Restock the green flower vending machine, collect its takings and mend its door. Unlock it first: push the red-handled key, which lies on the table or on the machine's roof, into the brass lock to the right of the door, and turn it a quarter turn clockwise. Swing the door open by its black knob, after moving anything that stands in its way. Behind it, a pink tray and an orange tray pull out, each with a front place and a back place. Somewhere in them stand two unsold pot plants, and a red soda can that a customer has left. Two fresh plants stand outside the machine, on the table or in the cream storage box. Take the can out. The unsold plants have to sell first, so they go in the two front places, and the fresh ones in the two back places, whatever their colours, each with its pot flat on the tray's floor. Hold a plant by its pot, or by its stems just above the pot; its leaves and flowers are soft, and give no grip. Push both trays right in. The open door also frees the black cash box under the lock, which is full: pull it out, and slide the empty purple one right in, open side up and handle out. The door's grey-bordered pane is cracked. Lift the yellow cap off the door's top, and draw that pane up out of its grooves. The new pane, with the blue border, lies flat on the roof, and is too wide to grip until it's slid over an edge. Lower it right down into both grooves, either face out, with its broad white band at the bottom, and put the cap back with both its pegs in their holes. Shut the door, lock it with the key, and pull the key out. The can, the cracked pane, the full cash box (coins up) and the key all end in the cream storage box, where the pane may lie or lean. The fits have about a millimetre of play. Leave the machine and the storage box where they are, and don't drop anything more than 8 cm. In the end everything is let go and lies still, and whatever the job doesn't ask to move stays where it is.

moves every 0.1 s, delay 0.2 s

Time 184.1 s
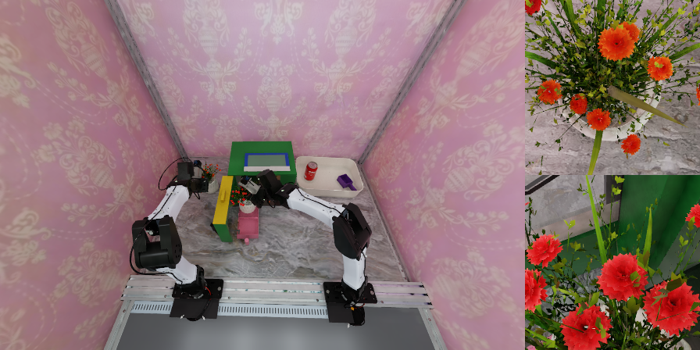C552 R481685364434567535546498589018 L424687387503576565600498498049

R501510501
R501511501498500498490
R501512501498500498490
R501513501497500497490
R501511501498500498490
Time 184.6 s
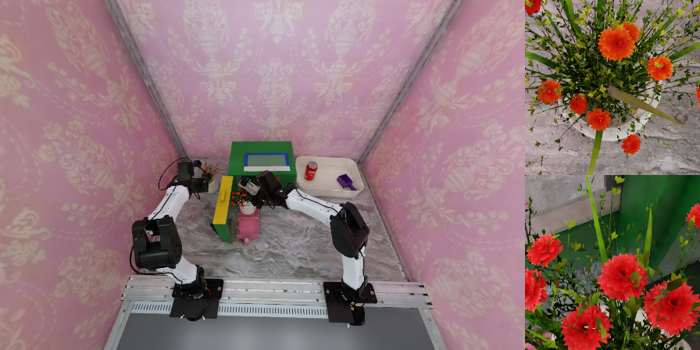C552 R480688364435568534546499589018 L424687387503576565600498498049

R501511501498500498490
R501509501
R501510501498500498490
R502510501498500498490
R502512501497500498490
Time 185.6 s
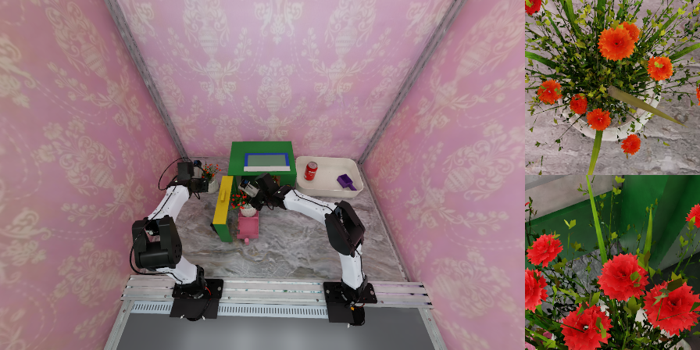C552 R480694364437571532546500589018 L424687387503576565600498498049

R503510500497500497490
R503510500497500497490
R503510500497500497490
R503510499497500497490
R503510497497500497490
R503509497497500497490
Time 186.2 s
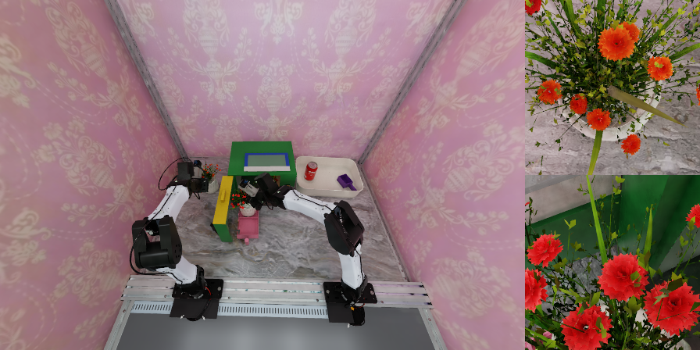C552 R480694364437570532546500589018 L424687387503576565600498498049

R503509497497500497490
R503510497497500498490
R504509496498500498490
R503509496
R503509496
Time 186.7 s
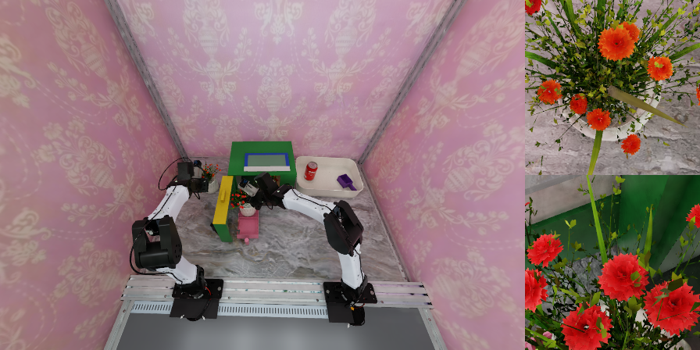C552 R480694365437571532546500589018 L424687387503576565600498498049

R504509497
R504509497
R500500500500500500490
R500500500
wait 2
R500500500500500500533
R500500499500500500533
R500499500500500500523
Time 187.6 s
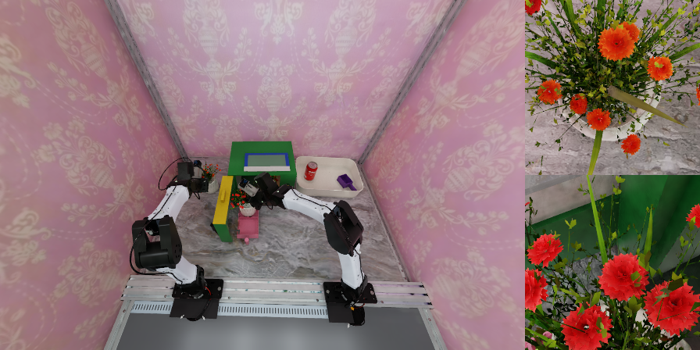C552 R480694365437571532546500589022 L424687387503576565600498498049

R499492501
R498488503502500502500
R498488502502500502500
R509480497502500503500
R519472492502500502500
R531465487503501503500
R536457487504502504500
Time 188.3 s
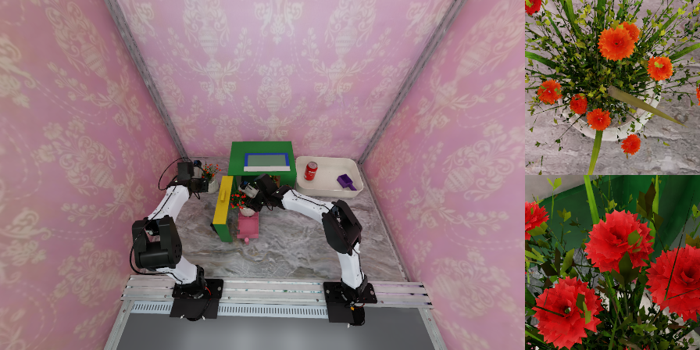C552 R480697364439573530546501589049 L424687387503576565600498498049

R534467491505508505500
R530481497506515505500
R524499503506520505496
R519506510507525505500
R514503517510527507494
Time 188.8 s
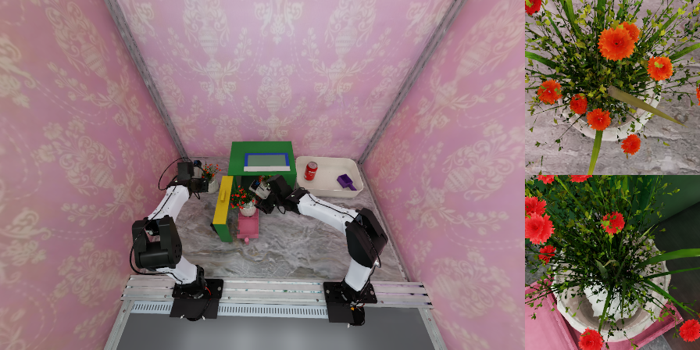C552 R494689358440571537553501585049 L424687387503576565600498498049

R511497518512528508500
R510492519513528509500
R511490520514529510500
R512490521514529510495
R514493520513530510495
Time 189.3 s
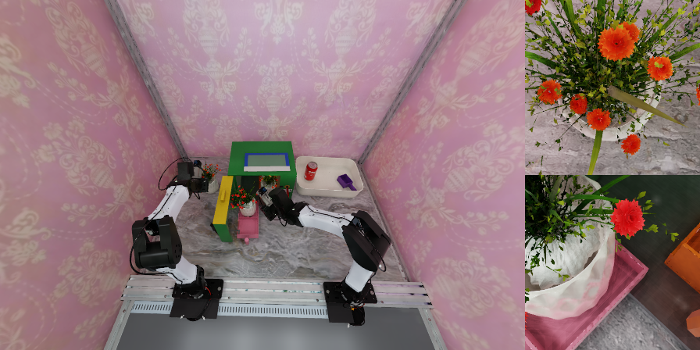C552 R500700359452570553573498568043 L424687387503576565600498498049

R514496519512528509495
R513500517510526508500
R512504514508522506500
R510502510506517504500
R509501509506514503500
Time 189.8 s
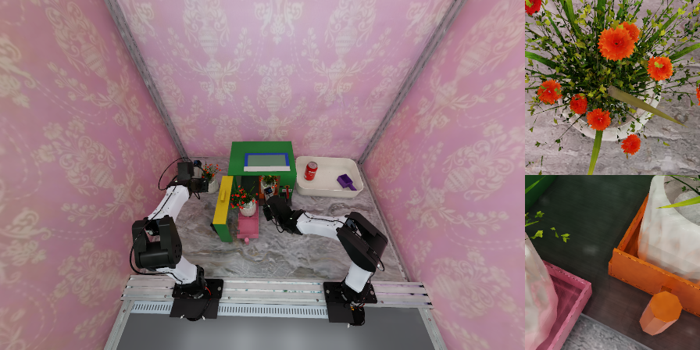C552 R504701364468560574591498541037 L424687387503576565600498498049

R509501508506513503500
R509504507506513503500
R509506505505514502500
R509506505505514502500
R507503505505511502500
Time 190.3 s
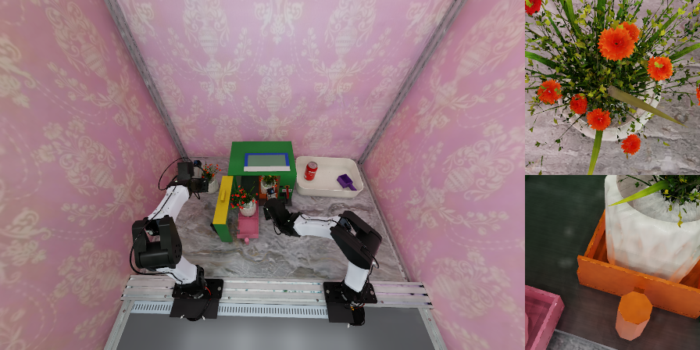C552 R507703366478556580596499528037 L424687387503576565600498498049

R506499505504508502500
R505496504504506501500
R504497503503504501500
R503497503503504500500
R503497502503503500500
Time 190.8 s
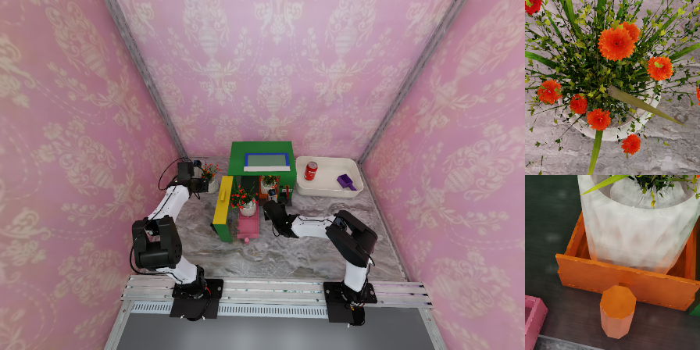C552 R508705367483555582598500520037 L424687387503576565600498498049

R502498502503503500500
hold
hold
R501502499
R501502499
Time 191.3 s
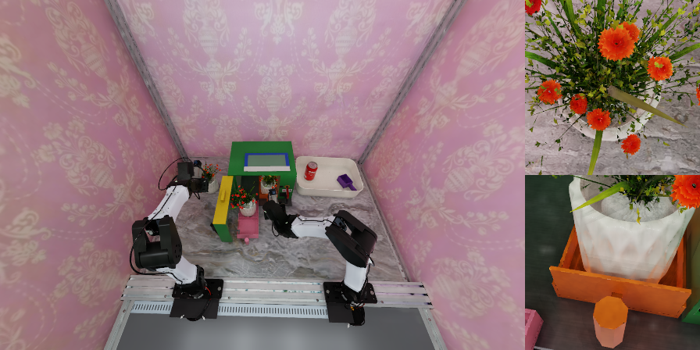C552 R509703368486552584599500517037 L424687387503576565600498498049

hold
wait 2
R498505506
R496509513
R496508513
R492503516
